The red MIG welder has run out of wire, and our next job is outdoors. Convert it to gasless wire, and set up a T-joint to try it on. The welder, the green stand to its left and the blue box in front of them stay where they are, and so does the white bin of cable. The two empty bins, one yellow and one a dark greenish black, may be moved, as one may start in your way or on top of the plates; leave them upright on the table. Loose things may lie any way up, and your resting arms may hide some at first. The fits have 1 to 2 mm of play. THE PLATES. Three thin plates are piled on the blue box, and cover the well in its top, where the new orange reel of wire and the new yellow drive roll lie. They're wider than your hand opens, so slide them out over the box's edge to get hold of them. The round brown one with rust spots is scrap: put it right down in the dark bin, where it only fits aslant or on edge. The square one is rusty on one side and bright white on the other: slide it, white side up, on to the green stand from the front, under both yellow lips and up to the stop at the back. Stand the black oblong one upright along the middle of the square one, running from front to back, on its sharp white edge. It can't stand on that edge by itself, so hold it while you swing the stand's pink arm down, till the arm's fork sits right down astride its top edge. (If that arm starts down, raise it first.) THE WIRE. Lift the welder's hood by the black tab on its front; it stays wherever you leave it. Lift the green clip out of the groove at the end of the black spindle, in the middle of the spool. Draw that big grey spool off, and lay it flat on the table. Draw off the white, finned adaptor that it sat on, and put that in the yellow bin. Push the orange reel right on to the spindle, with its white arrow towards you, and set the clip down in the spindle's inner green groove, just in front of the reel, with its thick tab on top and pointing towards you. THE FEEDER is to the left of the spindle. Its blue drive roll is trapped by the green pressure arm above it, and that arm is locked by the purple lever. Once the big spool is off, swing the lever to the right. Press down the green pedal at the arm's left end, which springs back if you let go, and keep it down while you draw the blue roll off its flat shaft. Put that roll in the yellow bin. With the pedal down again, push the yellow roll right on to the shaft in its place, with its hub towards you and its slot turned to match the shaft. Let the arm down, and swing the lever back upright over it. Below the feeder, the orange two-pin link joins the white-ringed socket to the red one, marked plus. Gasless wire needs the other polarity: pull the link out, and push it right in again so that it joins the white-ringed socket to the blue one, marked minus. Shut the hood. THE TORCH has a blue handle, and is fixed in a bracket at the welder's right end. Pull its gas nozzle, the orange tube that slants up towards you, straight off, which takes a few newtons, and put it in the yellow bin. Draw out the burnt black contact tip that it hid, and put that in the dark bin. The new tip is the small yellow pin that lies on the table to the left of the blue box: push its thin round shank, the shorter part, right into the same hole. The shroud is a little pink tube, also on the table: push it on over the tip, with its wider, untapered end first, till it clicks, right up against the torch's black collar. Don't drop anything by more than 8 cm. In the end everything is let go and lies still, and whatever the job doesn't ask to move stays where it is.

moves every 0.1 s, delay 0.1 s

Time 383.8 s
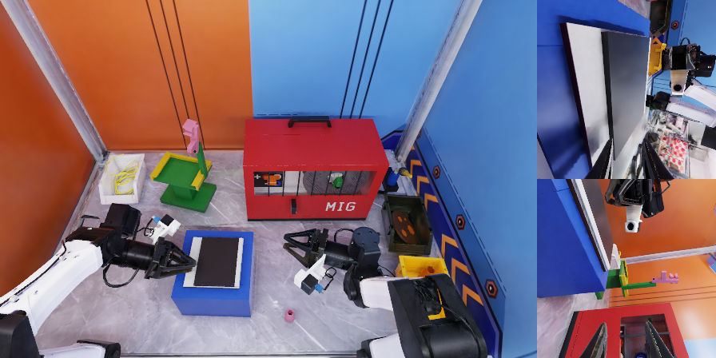C550 R506678342404503528500401513035 L452681327589546502546411499027

R479520473507488495500
R480518476507490496500
R483517480505492496500
R484517486502495496500
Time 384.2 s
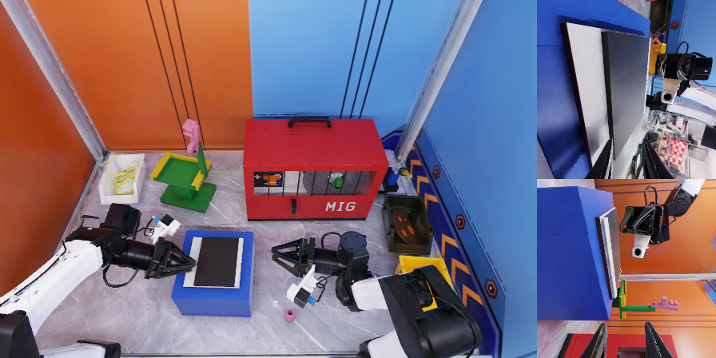C550 R499680334401504515496400502035 L452681327589546502546411499027

R486514494500499497500
R486514497498500497500
R487513500498500498500
R493509503
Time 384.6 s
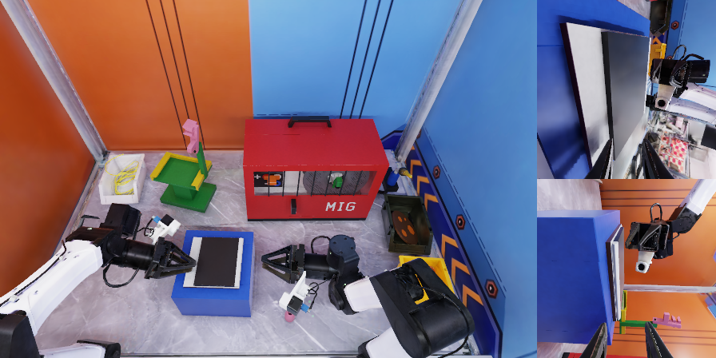C550 R494682331401505511495400499035 L452681327589546502546411499027

R494507504
R493506503
R491507502
R491508502497501498500
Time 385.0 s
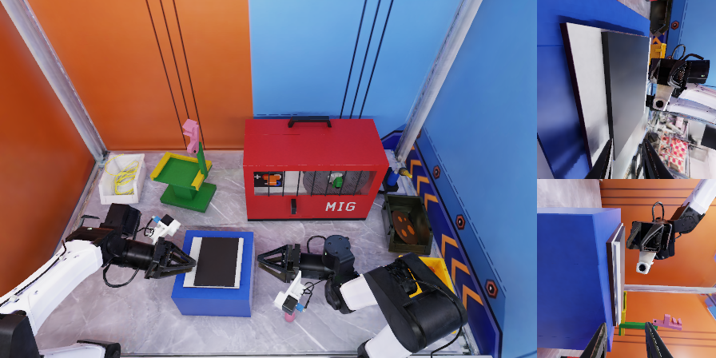C550 R491683332401505511495400498035 L452681327589546502546411499027

R492507503497502498500
R495507503497502498500
R498508502496502498500
R500510502496501498500
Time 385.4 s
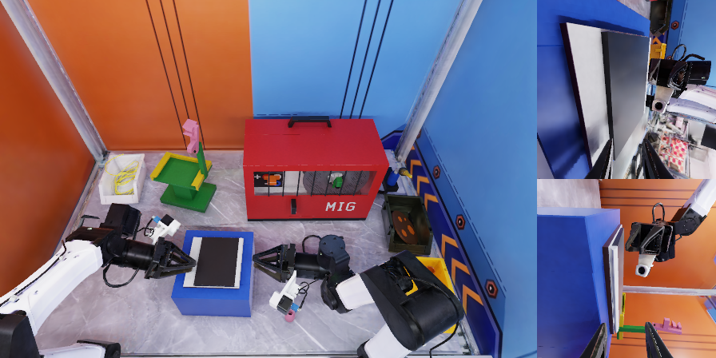C550 R489683331401505511495400497035 L452681327589546502546411499027

R500510501496501498500
R500509501496501498500
R500508500496501498500
R500507500496500499500
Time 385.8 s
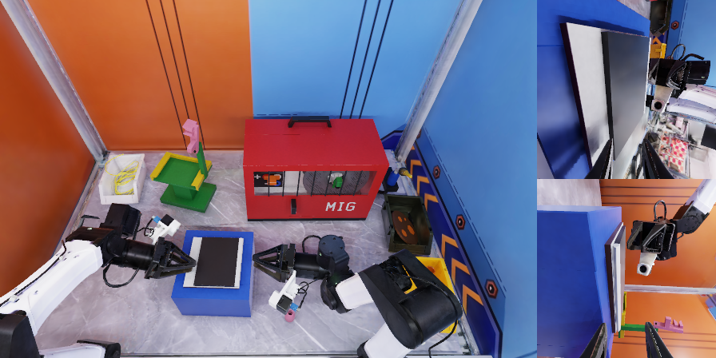C550 R488683332401505512494400497035 L452681327589546502546411499027

R500507499496500499500
R500506499497500499500
R501502499
hold
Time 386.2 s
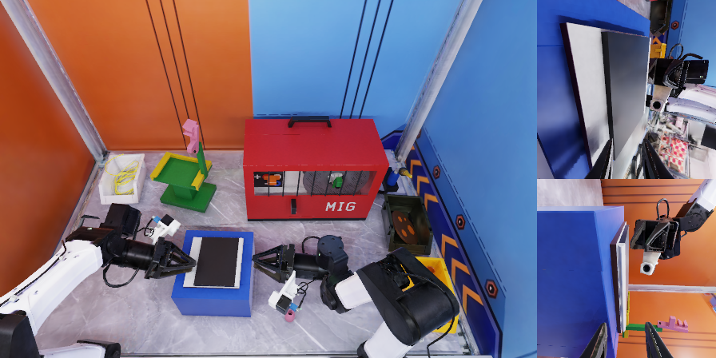C550 R488685332401506512494400500035 L452681327589546502546411499027

hold
L501503500
L502507500
L503510500
L503512500
L507509501
L511507501
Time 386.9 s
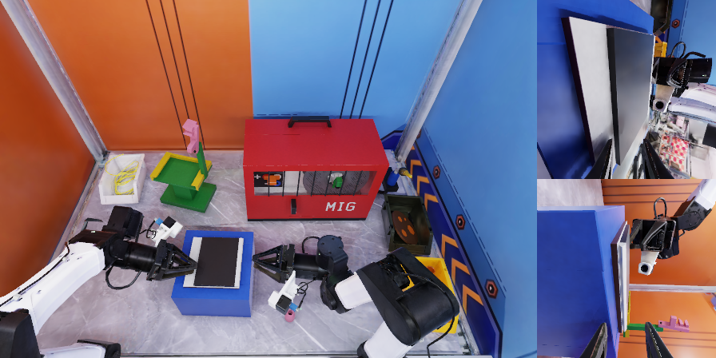C550 R488685332401507512493400500035 L454683327589545501545411498027

L515507500
L515507500498498502500
L515507501498497503500
L515508502497496503500
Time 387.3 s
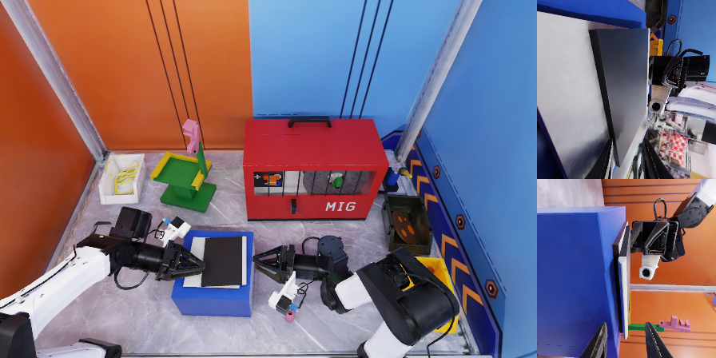C550 R489685332401507512493400501035 L459683327590543499543410496027

L515508502497496503500
L515508503497495503500
L509508504498495504500
L507508504498495504500
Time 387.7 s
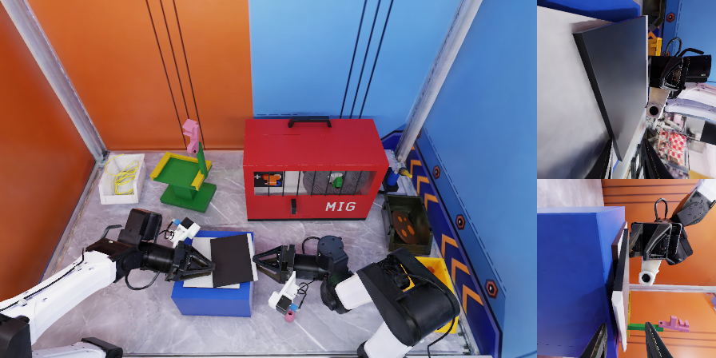C550 R489685332401507512493400501035 L465683326591542498542409496027

L506508504498495504500
L507508503498496504500
L505508503499496504500
L505508503498496503500
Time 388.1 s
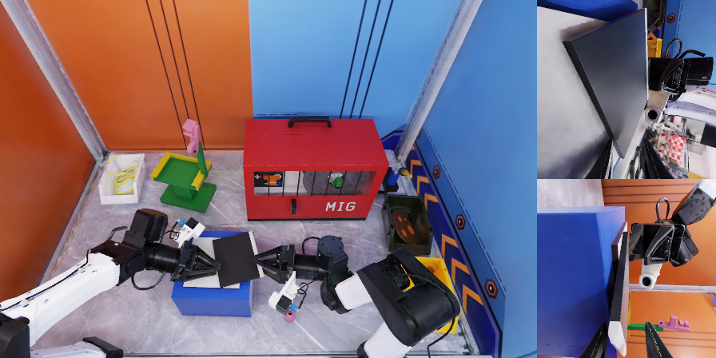C550 R489685332401507512493400501035 L467683326591542499542409497027

L505508504498496503500
L507508503498496503500
L506508504499496503500
L503508504499496503500
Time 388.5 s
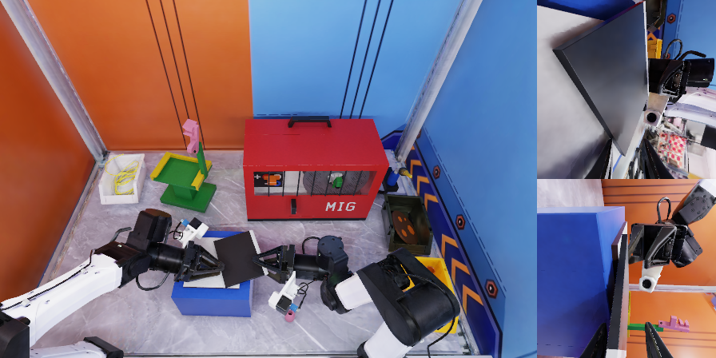C550 R489685332401507512493400501035 L470683326590543499543410497027

L500508504498496503500
L499508504498497503500
L498508504499497503500
L498508504499497503500
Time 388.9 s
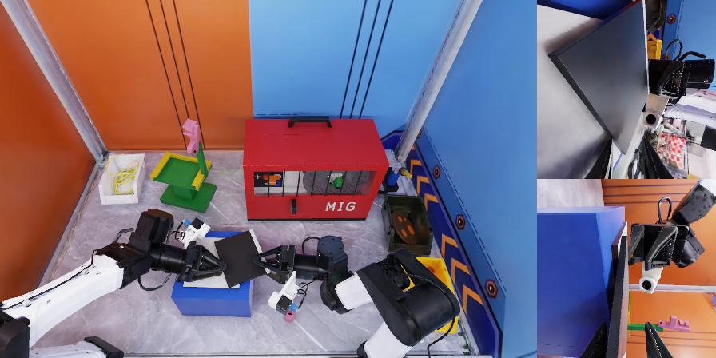C550 R489685332401507512493400501035 L471683326590543500543410498027

L498508503499497503500
L498508503499497503500
L498507501499498503500
L498507501499498503500
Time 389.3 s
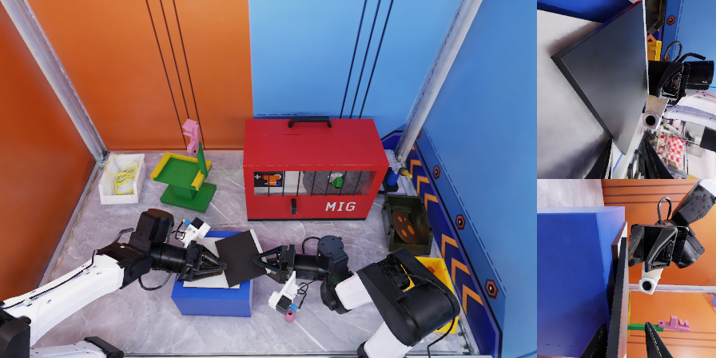C550 R489685332401507512493400501035 L471683327591542500542409498027

L498507501499498503500
L498507501499498503500
L498506501499498503500
L497507500499499503500
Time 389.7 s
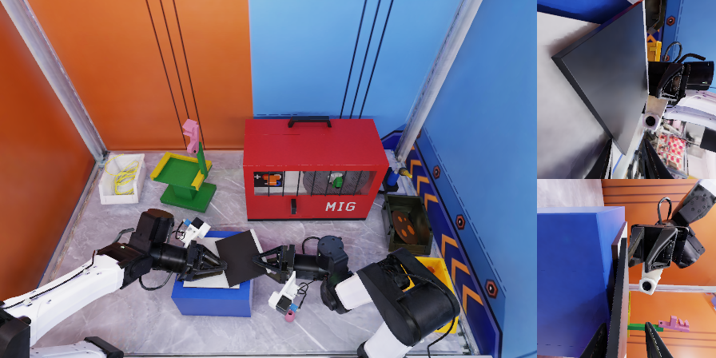C550 R489685332401507512493400501035 L471683327590543500543410498027

L497507500499499503500
L497507500499499503500
L497506500499499503500
L497507500499499502500
R502500499 L497507500499499502500
R505500498 L497507500499499503500
R506501496 L497506500498499503500
R506501495 L497507500498499503500
R504501497 L497506500499499503500
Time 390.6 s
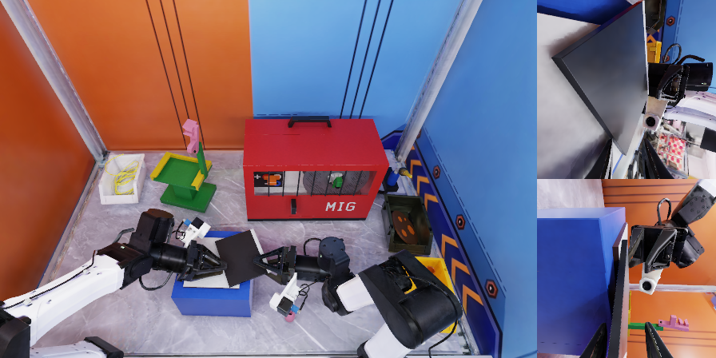C550 R490685331401507513493400501035 L471683327591542501542410498027

R502499498 L497506500498499503500
R501498498 L497507500498499503500
R501498498 L497507500498499503500
R501499498 L497506500498499503500
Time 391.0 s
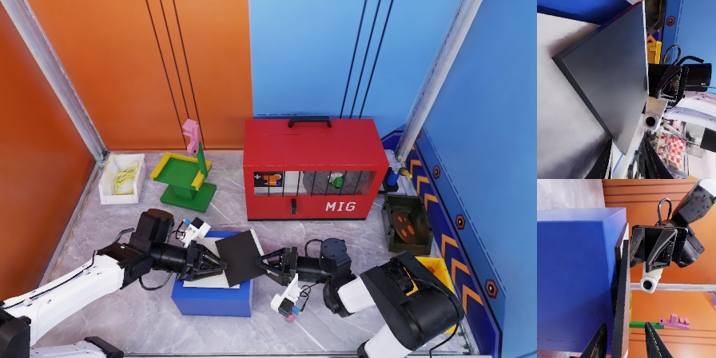C550 R490685331401507514493400501035 L471683327591542501543410498027

L497506500498499503500
L497506500499499503500
L497507500498499503500
L497506500499499503500
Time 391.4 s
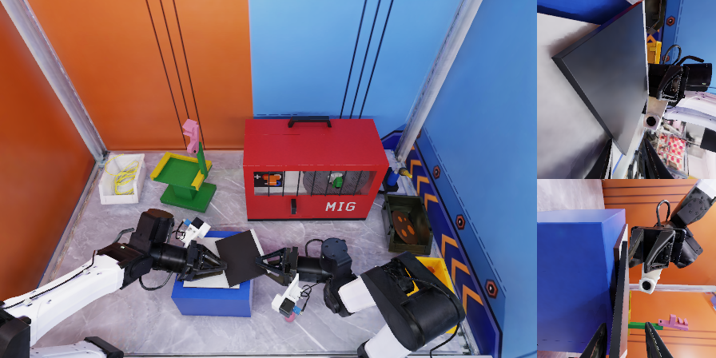C550 R490685331401507512493400501035 L471683327591542501543410498027

L497506500498499503500
L497507500498499503500
L497506500498499503500
L497506500499499503500
R500501501500501500465 L497506500499499503500
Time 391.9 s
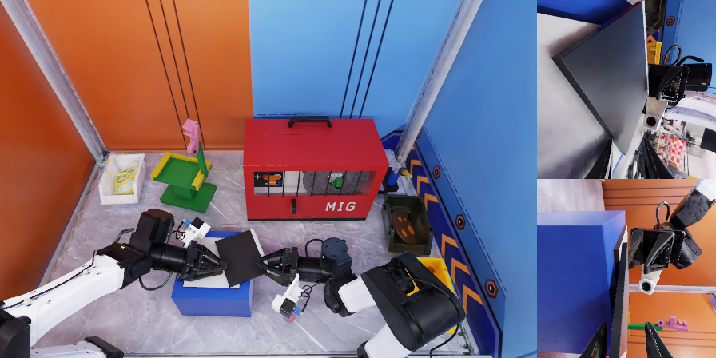C550 R490685330401507512493400501035 L471683327591542501543410498027

R500500501500501500465 L497507500498499503500
R500500501500501500485 L497507500498499503500
R500502501499501499495 L497506500498499503500
R500502501499501499495 L497506500499499503500
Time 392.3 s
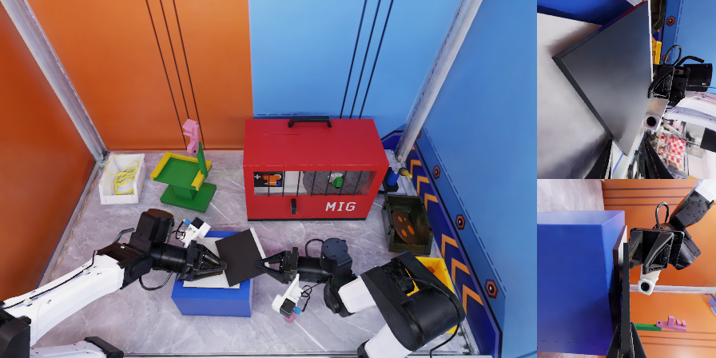C550 R490685330401506512494400499006 L471683327591542501543410498027

R500502501499501499495 L497507500498499503500
L497506500498499503500
L497506500499499503500
L497507500498499503500
L497506500498499503500
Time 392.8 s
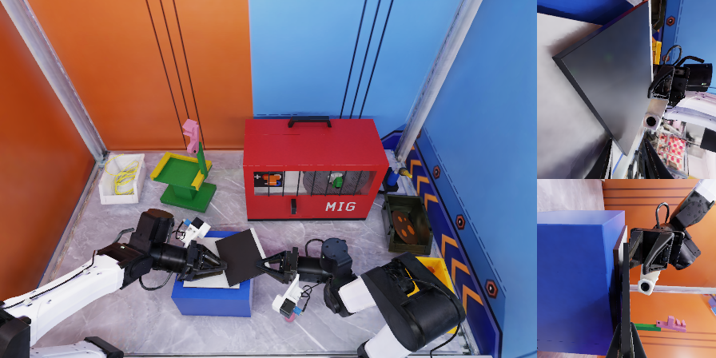C550 R490685330401506512494400499006 L471683327591543501543410498027

L497506500498499503500
L497506500498499503500
L497506500499499503500
L497507500498499503500
L497507500498499503500
L497506500498499503500
L497506500498499503500
L497507500498499503500
L497507500498499503500
L492495500499498503500
L487486501499498503500
L487485500499498503500
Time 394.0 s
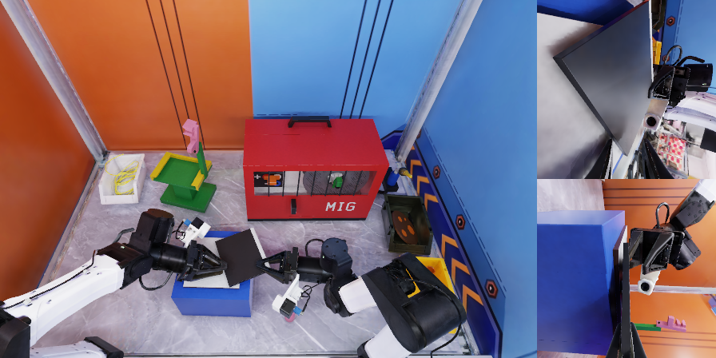C550 R490685330401507512493400499006 L471683327590543501543410498027

R500493500 L485474499
R500484500 L484463498
R500478500 L485457498502502497500
R499474501 L488451497504504494500
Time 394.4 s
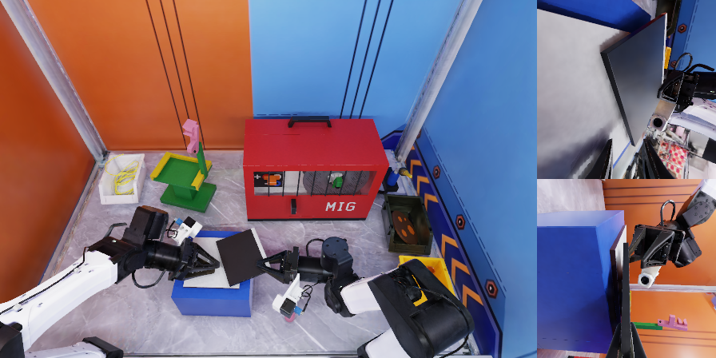C550 R491684330401509513492400502006 L465682328586550503550414505027

R498477502503499502495 L495458495505505493500
R497480502505498503495 L500464494505506492500
R497482502507497504495 L503469493505506491500
R497482501507497504495 L504468496506506490500
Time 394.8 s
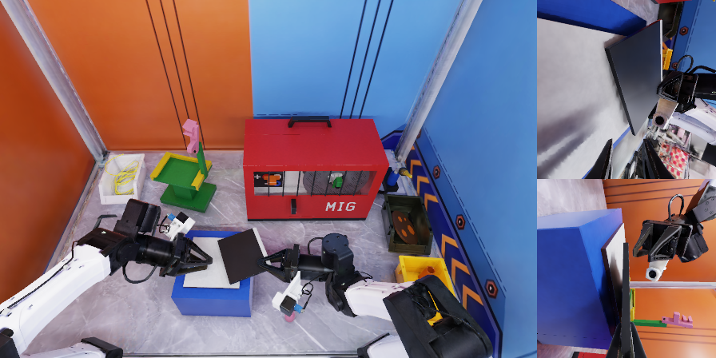C550 R491682330402512514489401507006 L462679328585553503553415506027

R497482501507497504495 L505467498507505490500
R497482500507497504495 L505466499507505489500
R497482500508497505495 L505469498507505490500
R498484499507497504495 L505477496504504491500
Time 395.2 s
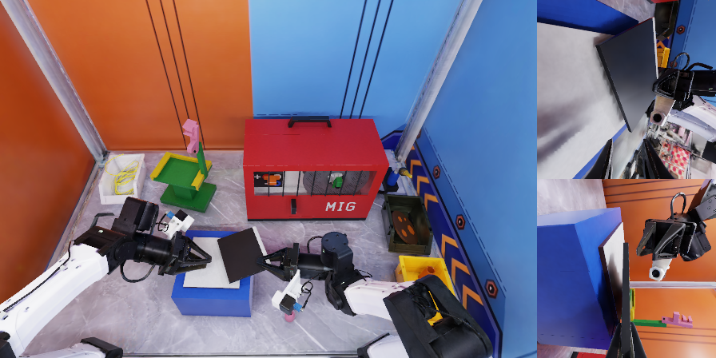C550 R491681331402512514489401507006 L462675328586551504551414503027

R498486499507498504495 L504487495501504494500
R499490499505498503495 L503494496499503496500
R499493500504499502495 L502497498499502498500
R500497500
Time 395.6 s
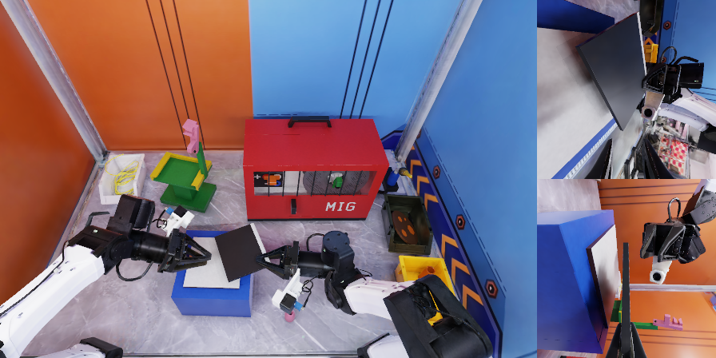C550 R490678330401508512492400502006 L463671327589546502546411499027

hold
L500502501
R500502501 L500503501
R500502501 L500503501
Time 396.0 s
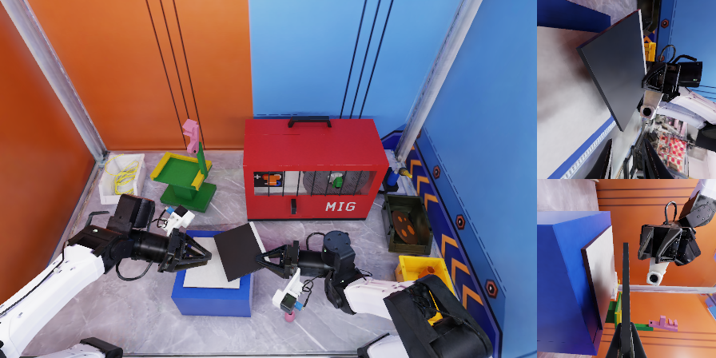C550 R490677330401506512494400500006 L463670327589545501545411499027

R501502501 L500502501
R501502501
R500502501
R500502501
R500502501
R500502501
R502491505500506500495 L496503508500496497507
R504480510501511501495 L492506516500492494507
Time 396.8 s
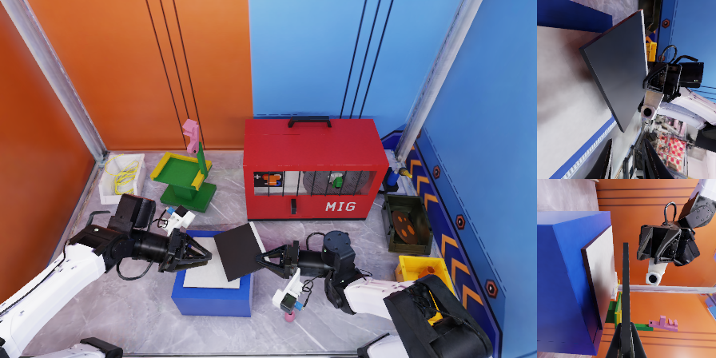C550 R490677330401507512493400500006 L463670327589545501545411499028

R508466515503516502495 L488508521500490491500
R511459518503519503495 L487511520499490490500
R510467518500518502495 L490507515500493490500
R512471518498519502495 L490505513501494490500
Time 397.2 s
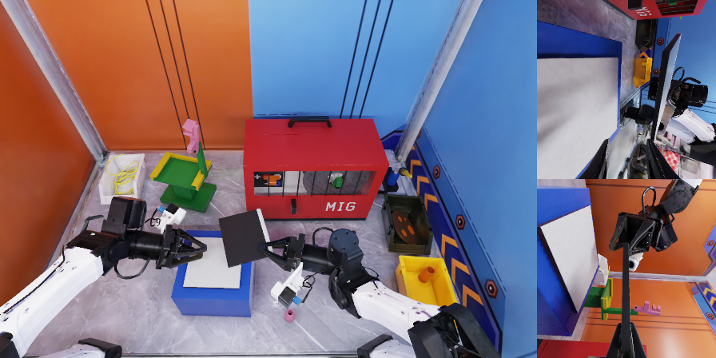C550 R493666334403502525496400494006 L459673333591540512540408504033

R514472520496520502495 L489505512501494489500
R514473517497518502495 L490505509500495490500
R515467518498519503495 L489505508500495490500
R515466520497519503495 L488504507501495490500
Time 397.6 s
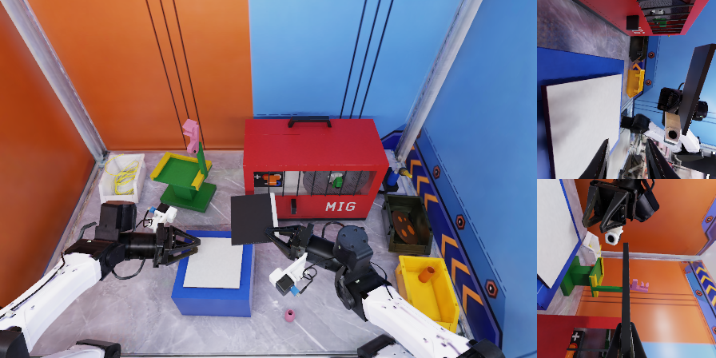C550 R497657338409500542497400494006 L455675338592533519532406506033

R515468520497519503495 L487505505501496491500
R514467525497519503495 L487506503502496491500
R513468529496519502495 L487505502502496491500
R511469531496519502495 L487505500502496491500
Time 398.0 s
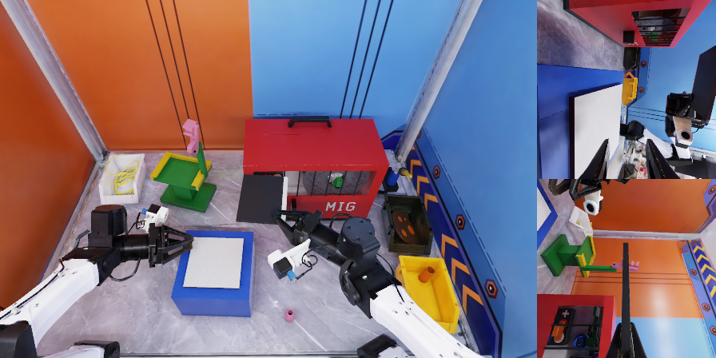C550 R500646345418499557498400496006 L450676341593526526525403506033

R513476536497518502495 L485504499502496491500
R516485540497517502495 L484504498503496491500
R514492533497513501495 L488503497503498493500
R510494535499510502495 L487504494503498493500
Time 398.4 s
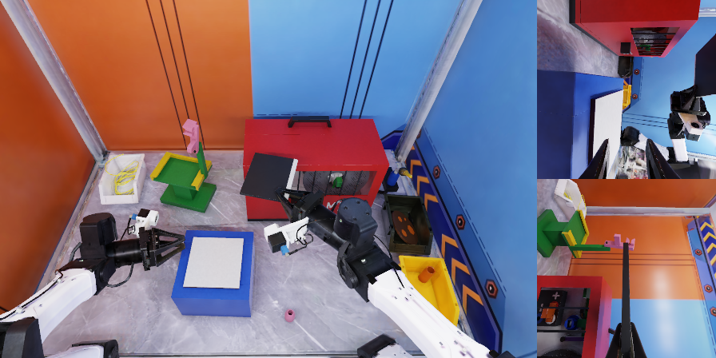C550 R502640353426501567498400499006 L445678342593519532518402506033

R504491537502506502495 L485504492504498492500
R500491543503503503495 L485508488503497492500
R498488545505502504495 L488510486503498493500
R497484539508500504495 L496510484504500495500
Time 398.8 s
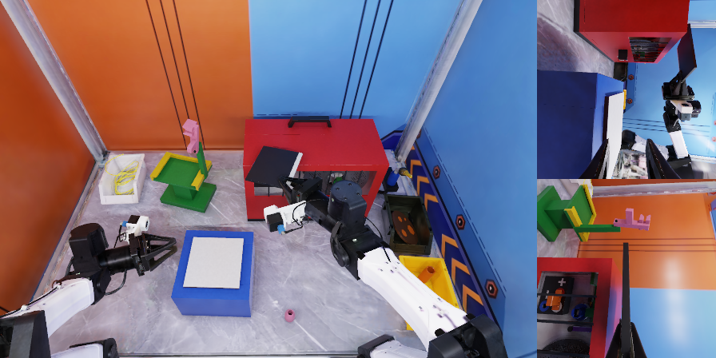C550 R504646369433509574495400508006 L439681341592512538510401506033

R495481532510498505495 L501512484504501497500
R495478518510498505495 L504509486503502498500
R496483511510498505495 L505509488503501499500
R496487506509498504495 L506509488
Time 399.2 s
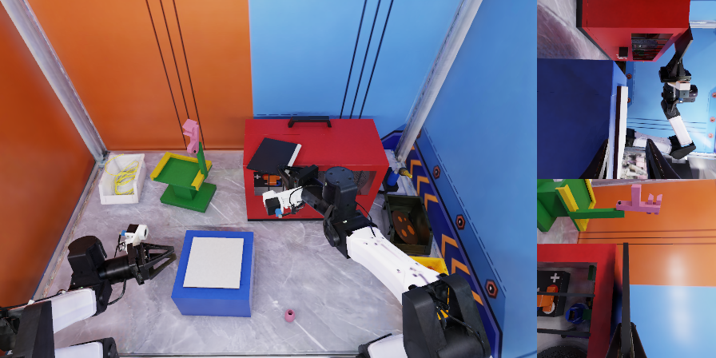C550 R504649379434509575495400508006 L438684338592508539507400504033

R497487504509498504495 L505510489
R498493503507498504495 L504506491
R499495500507498503495 L503502494
R499499499506499503495 L504503494
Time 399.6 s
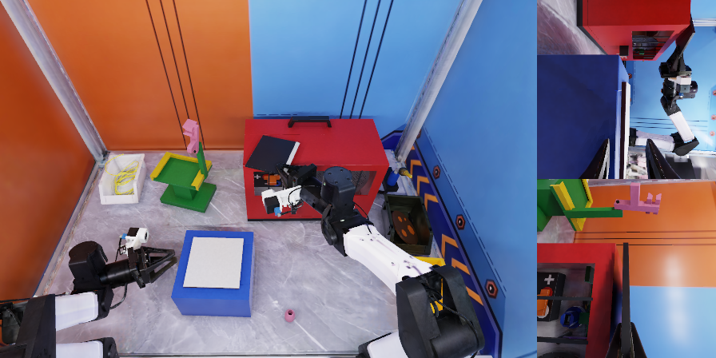C550 R503649381434506575497400505006 L439686336592507539507400502033

R499502498505499503495 L504504494
R499504498504499502495 L504504493
R499503497504499502495 L502504495
R500502497504499502495 L501502498
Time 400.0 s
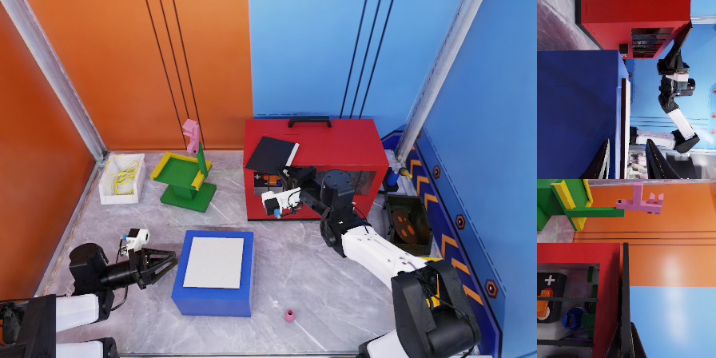C550 R503651382433505574497400504006 L439686335592507539507400501033

R500504497504499502495
R499503498503499502495
R499502497503499502495
R500501497
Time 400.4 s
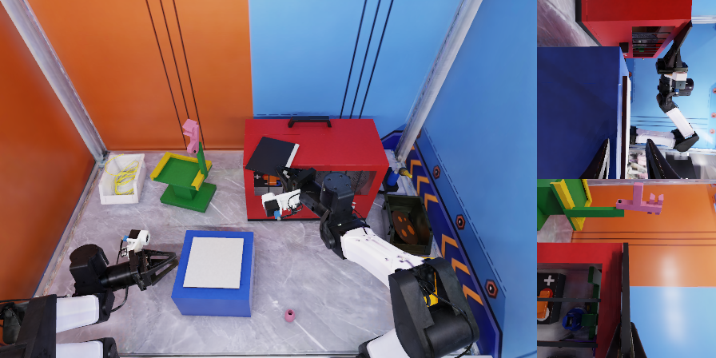C550 R503652382433503574498400502006 L440686335592506538506400502033

R500501497
R500501497
R499501497
R500500498
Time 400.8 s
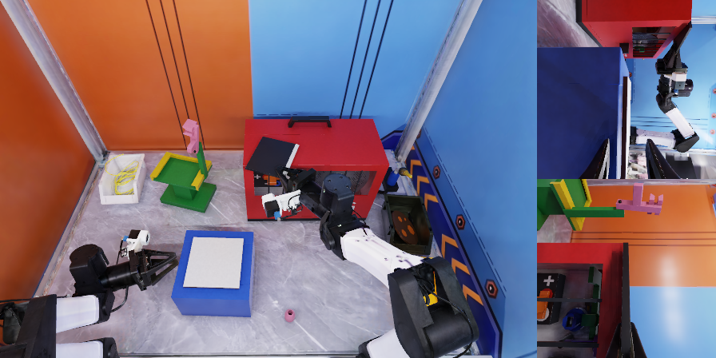C550 R503653381433502574498400501006 L440686335592507539506400502033

hold
hold
hold
hold
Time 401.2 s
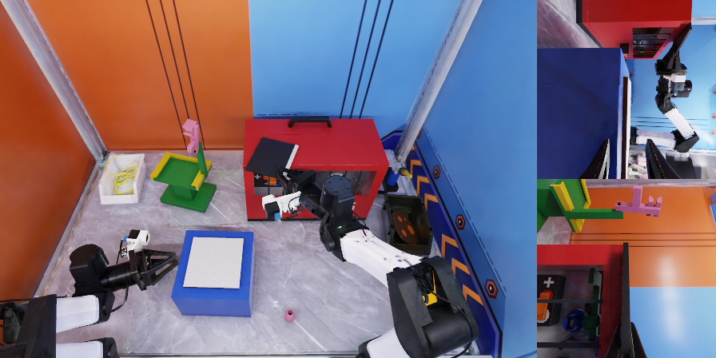C550 R503653381433501574499400500006 L440686335592507539507400502033

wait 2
R500499500500500500530
R500499500500500500530
R500500500500500500522
R500502500
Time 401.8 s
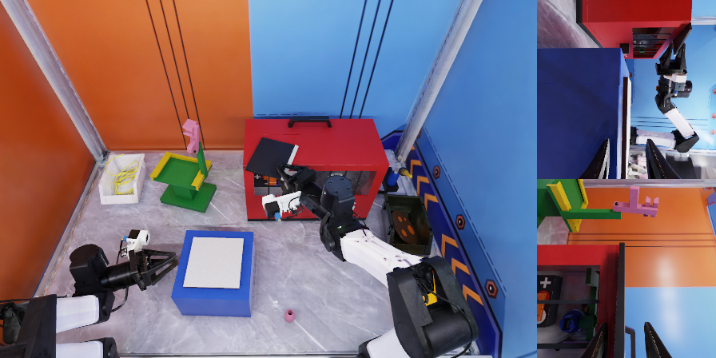C550 R503652381432499574500400499034 L440686335592507539507400502033

R500503500
R500504500
R500503500
R508504491
R515504482
R522503473
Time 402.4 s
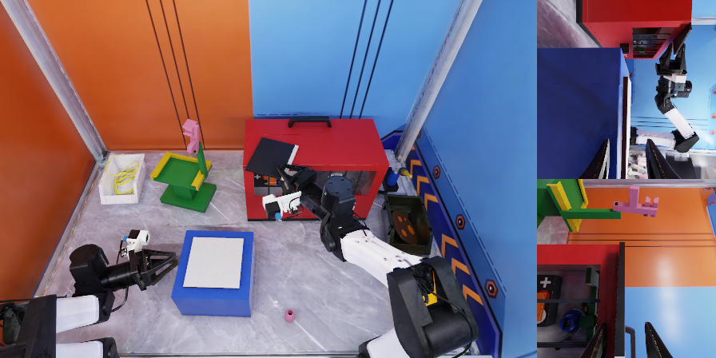C550 R504653380433500574499400499035 L440686335592507539507400502033

R523497468
R510504465498495496500
R497516463495491493500
R482529466491486488500
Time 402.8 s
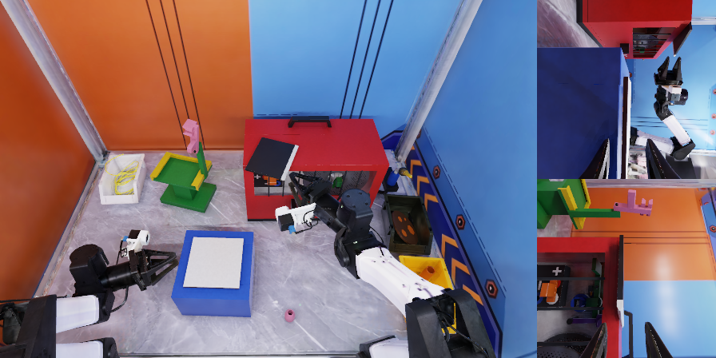C550 R511652371432499574499400498035 L440686335592507539507400502033

R474538468489484486500
R475535475490486487500
R475534472491485486500
R476532469492484486500
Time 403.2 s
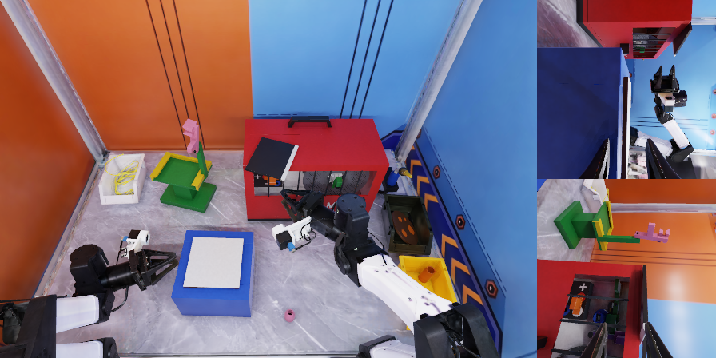C550 R506658364425511565490401505035 L440686335592507539507400502033

R479526471494485488500
R479524468494484488500
R479524465494482488500
R481519467495484490500
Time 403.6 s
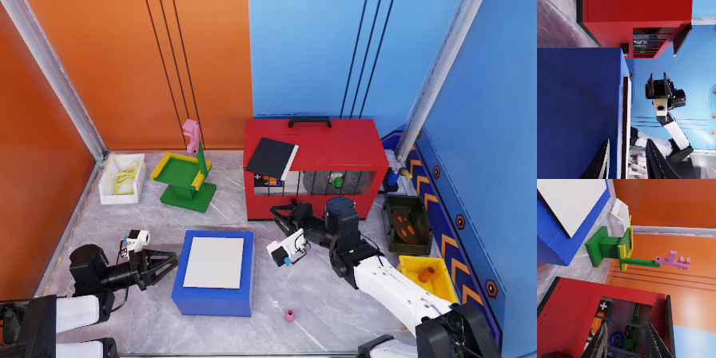C550 R499668355418526552477403511035 L440686335592507539507400502033

R482518464495482490500
R483516461496481490500
R485513465496483491500
R485512464496483492500
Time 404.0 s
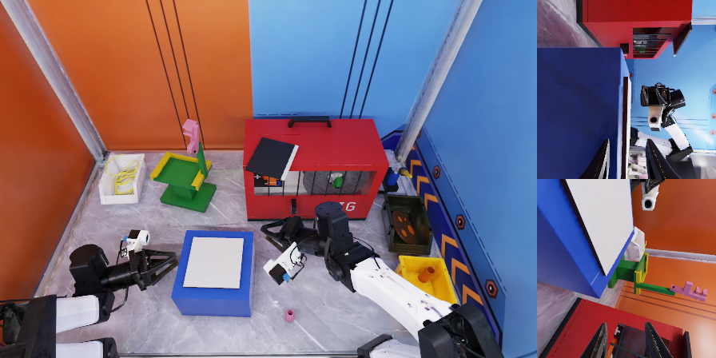C550 R494675345414536537466407512035 L440686335592507539507400502033

R487511467496484493500
R488508470497486494500
R486506477498489495500
R485504483499492497500
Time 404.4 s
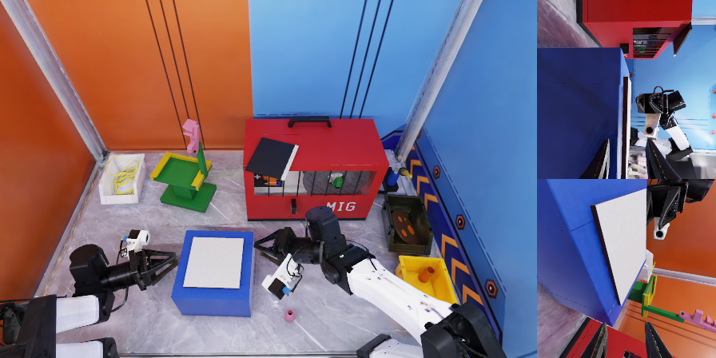C550 R491679338413543525459409511035 L440686335592507539507400502033

R484504488499494498500
R486505492499496498500
R488503497500498498500
R489500500
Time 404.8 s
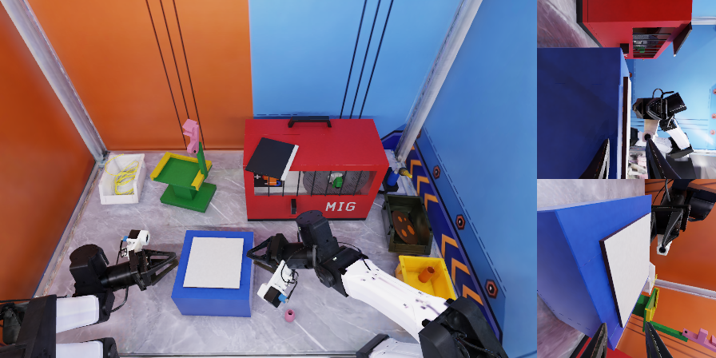C550 R486681333412545517456411510035 L440686335592507539507400502033

R489499502
R488499503
R489498503
R492496504
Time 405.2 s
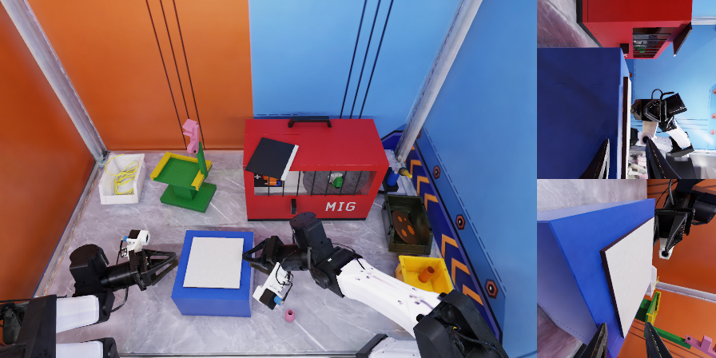C550 R484683332413546517455411509035 L440686335592507539507400502033

R494495504
R495494503
R496495502
R496496501
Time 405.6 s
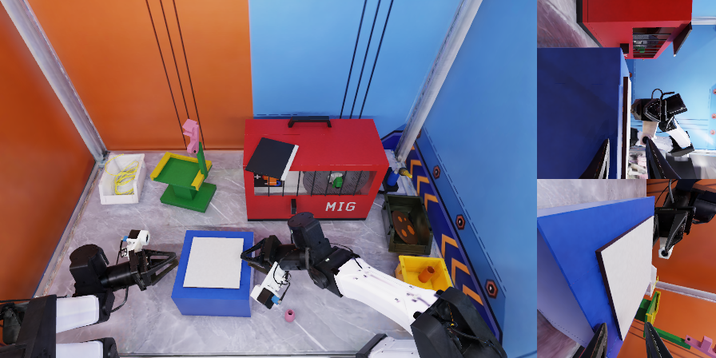C550 R483683333413546517455411509035 L440686335592507539507400502033

R496496501
R497497501
hold
hold
